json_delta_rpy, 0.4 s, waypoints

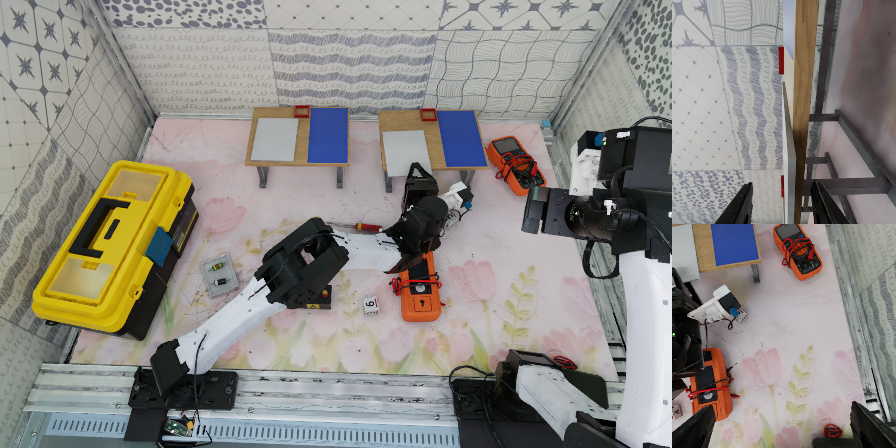R 226 -334 313, 56 -9 -82, -15 -99 1, 92. L 465 -152 115, 100 6 -3, -3 0 -100, 41. Camera -143 -3 863, 53 3 -85, 3 -100 -2

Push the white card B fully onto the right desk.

{"right": {"position": {"x": -0.1, "y": 0.0, "z": 0.1}, "grip": 1.00}, "left": {"position": {"x": 0.2, "y": -0.4, "z": 0.4}, "rotation": {"roll": -0.4, "pitch": -0.1, "yaw": 0.0}, "grip": 1.00}}
